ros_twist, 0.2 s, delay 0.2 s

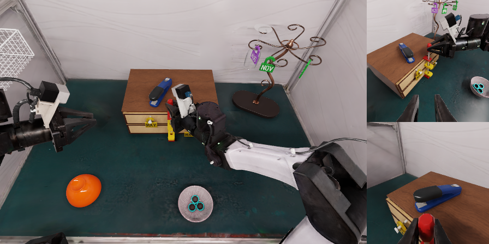R 413 20 214, 78 62 -12, 62 -78 1, 18. L 286 223 290, 55 -77 -31, -81 -58 2, 20. Camera -20 -4 688, 61 -3 -79, 0 -100 3

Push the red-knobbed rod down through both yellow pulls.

right_twist: {linear: {x: 0.000, y: 0.002, z: -0.046}, angular: {x: 0.00, y: 0.00, z: 0.00}}
right_gripper: {position: 0.015}
left_twist: {linear: {x: 0.000, y: 0.000, z: 0.000}, angular: {x: 0.00, y: 0.00, z: 0.00}}
left_gripper: {position: 0.020}
